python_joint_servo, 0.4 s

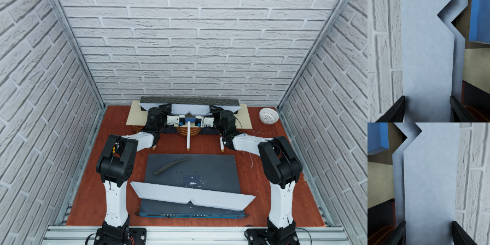R joints 24 119 73 32 6 -84, 552 -87 160, 93 28 -24, 25 0 97, 59. L joints -16 118 71 33 4 87, 560 131 161, 91 -34 -24, -25 1 -97, 59. Camera -118 64 890, 63 -1 -78, 0 -100 1
right.servo_j([0.412, 2.070, 1.270, 0.554, 0.109, -1.473])
right.gripper.move(0.059)
left.servo_j([-0.279, 2.056, 1.241, 0.569, 0.073, 1.520])
left.gripper.move(0.059)

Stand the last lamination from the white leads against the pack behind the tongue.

right.servo_j([0.404, 2.153, 1.280, 0.650, 0.093, -1.485])
right.gripper.move(0.042)
left.servo_j([-0.271, 2.139, 1.240, 0.673, 0.080, 1.528])
left.gripper.move(0.042)
